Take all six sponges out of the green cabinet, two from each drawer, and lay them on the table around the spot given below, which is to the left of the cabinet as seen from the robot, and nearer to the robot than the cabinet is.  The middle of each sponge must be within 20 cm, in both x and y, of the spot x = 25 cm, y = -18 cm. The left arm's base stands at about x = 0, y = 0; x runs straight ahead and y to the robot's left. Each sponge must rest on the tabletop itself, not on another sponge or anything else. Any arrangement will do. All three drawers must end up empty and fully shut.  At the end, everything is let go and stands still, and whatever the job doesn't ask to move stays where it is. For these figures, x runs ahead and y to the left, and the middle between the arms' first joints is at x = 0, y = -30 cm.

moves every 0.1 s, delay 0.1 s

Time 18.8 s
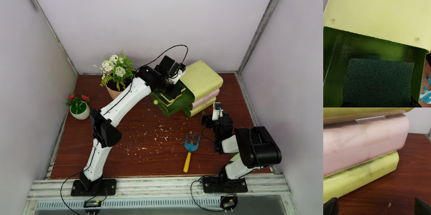C557 R565710380497533594600496504089 L513670383539582541572500431052

L485468452498505503490
L484471452498505503490
L484476451498505504490
L486486465498504504490
L486495465498504505490
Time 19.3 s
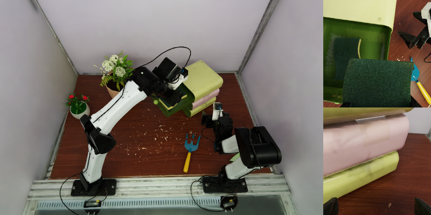C557 R565710380497533594600496504089 L511660366540584536566500425052

L486503463497505505490
L485506455497507505490
L488510457499508502490
L491515463500507499490
L494522471501507498490
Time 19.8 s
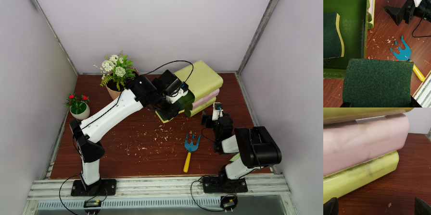C557 R565710380497533594600496504089 L507665350536589527560501420051

L501513485502505496490
L504516490503504495490
L504520491503504495490
L501530486502505496490
L503517490503504495490
